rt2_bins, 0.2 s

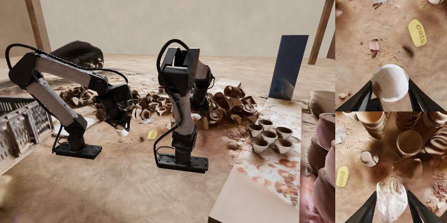R 257 -258 117, 40 14 -90, 29 -96 -2, 59. L 118 71 82, 36 -13 -93, -28 -96 2, 64. Camera -603 -283 489, 91 17 -39, 18 -98 0

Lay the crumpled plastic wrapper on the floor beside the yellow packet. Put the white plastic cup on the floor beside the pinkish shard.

0 117 149 125 129 128 126 107 128 129 119 128 128 127 89
